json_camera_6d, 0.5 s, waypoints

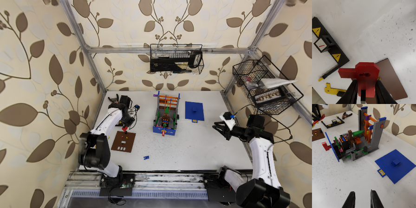R 344 123 742, -65 -16 74, 67 -59 45, 20. L -188 124 882, 1 41 91, 77 58 -26, 28. Camera 889, -1 -63 -78
{"right": {"position": [0.344, 0.123, 0.742], "rotation": [-0.366, -0.791, -0.491, 0.668, -0.590, 0.453], "gripper": 0.020}, "left": {"position": [-0.188, 0.124, 0.882], "rotation": [0.634, -0.707, 0.314, 0.774, 0.576, -0.264], "gripper": 0.028}}

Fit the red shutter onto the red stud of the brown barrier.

{"right": {"position": [0.339, 0.120, 0.734], "rotation": [-0.348, -0.782, -0.517, 0.639, -0.602, 0.479], "gripper": 0.021}, "left": {"position": [-0.223, 0.162, 0.893], "rotation": [0.897, -0.314, 0.311, 0.425, 0.802, -0.419], "gripper": 0.000}}
